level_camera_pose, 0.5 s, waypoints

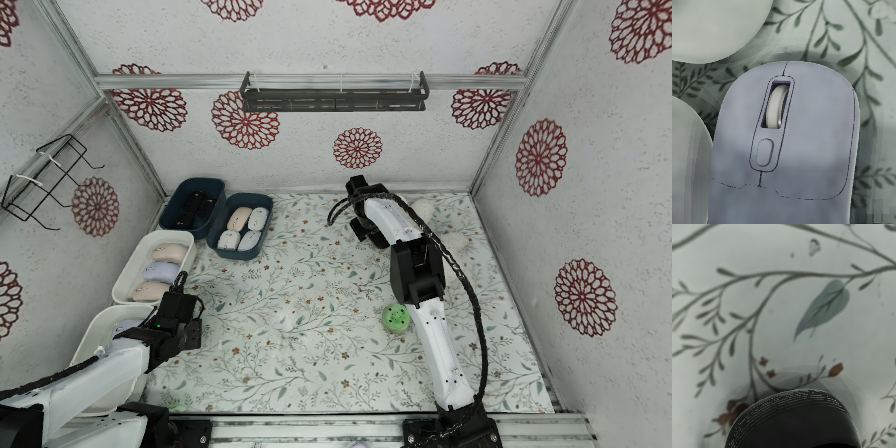R 121 766 614, 23 92 33, 86 -35 38, 68. L -407 769 281, -40 82 41, 92 33 23, 67. Camera 796, 0 77 64, 100 0 0
R530692404523592533586465538068 L398692320460582541592533523067

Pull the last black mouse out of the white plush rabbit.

R531693404523592532586465538068 L398692320461582541592532523044
